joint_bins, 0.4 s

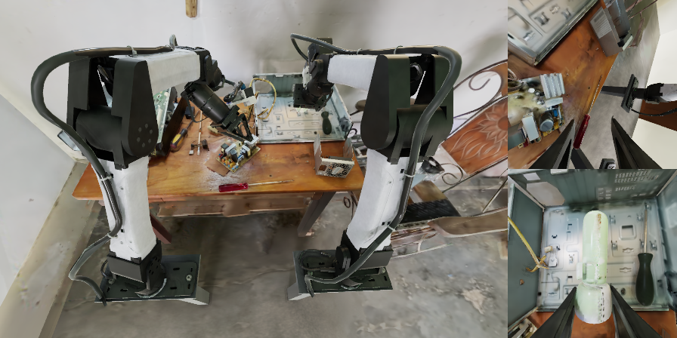R joints 4 116 92 -33 1 7, 516 -194 106, 54 4 -84, -2 -100 -6, 42. L joints -16 120 99 -73 45 31, 342 8 128, -23 -67 -71, -62 -45 64, 46. Camera -81 5 560, 58 -4 -81, -4 -100 2

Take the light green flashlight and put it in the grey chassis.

115 154 159 124 127 114 0 115 120 119 136 109 133 110
